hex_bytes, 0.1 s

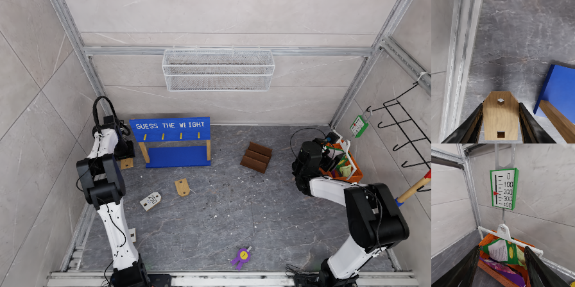R 452 669 539, 85 3 52, 52 0 -85, 67. L -399 838 617, -7 97 24, 96 0 28, 51. Camera 891, 1 77 64, 100 -1 0

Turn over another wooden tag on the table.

80080080080080080041D8057FE7FB80180A7FFE42
